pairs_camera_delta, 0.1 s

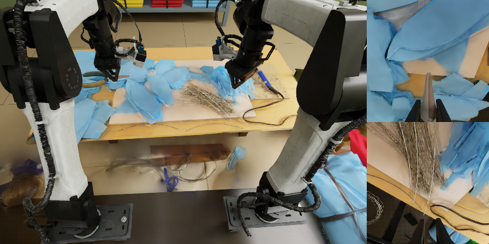R 169 -121 599, -5 54 84, 73 -55 40, 14. L -228 -153 627, -3 58 81, 15 81 -57, 18. Camera 548, 3 -58 -82

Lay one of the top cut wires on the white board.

R: position x=-6 y=+17 z=+28 rotation rx=-2.3 ry=-1.5 rz=-3.7 grip=-1 | L: position x=-18 y=-6 z=-8 rotation rx=-0.6 ry=+1.0 rz=+1.5 grip=-18
